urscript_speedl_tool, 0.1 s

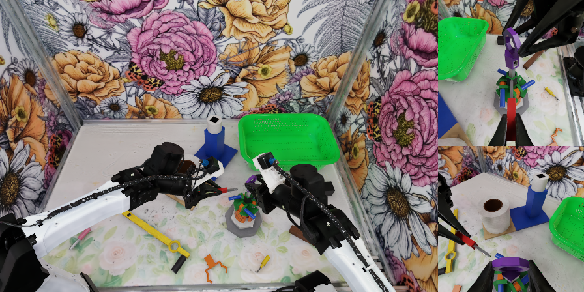R 98 619 397, -58 44 68, 77 2 64, 37. L -3 647 388, 85 51 15, 18 0 -98, 8. Camera 876, 0 76 65, 100 0 0

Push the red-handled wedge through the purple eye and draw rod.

speedl(in_tool([0.000, 0.000, 0.000, 0.00, 0.00, 0.00]), a=5) # right
rq_move(255) # right
speedl(in_tool([0.000, 0.000, 0.000, 0.00, 0.00, 0.00]), a=5) # left
rq_move(255) # left
